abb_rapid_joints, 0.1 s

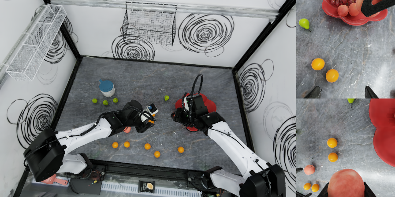R joints 26 76 53 -36 -14 41, 278 -126 145, 34 43 -84, -11 -87 -49, 36. L joints -44 83 46 -9 14 9, 251 9 126, 33 -63 -70, -86 -51 6, 58. Camera -38 4 896, 48 3 -88, 9 -100 2
T_ROB_R: MoveAbsJ [25.9,76.4,53.3,-36.1,-14.1,40.8], vmax, fine, tool0;
T_ROB_R: g_MoveTo 36.0;
T_ROB_L: MoveAbsJ [-43.7,82.6,46.4,-9.1,13.7,8.6], vmax, fine, tool0;
T_ROB_L: g_MoveTo 58.2;

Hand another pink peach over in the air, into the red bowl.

T_ROB_R: MoveAbsJ [28.3,77.2,55.6,-49.2,12.0,41.1], vmax, fine, tool0;
T_ROB_R: g_MoveTo 22.0;
T_ROB_L: MoveAbsJ [-47.5,88.5,52.5,-18.1,-1.5,-2.2], vmax, fine, tool0;
T_ROB_L: g_MoveTo 53.2;
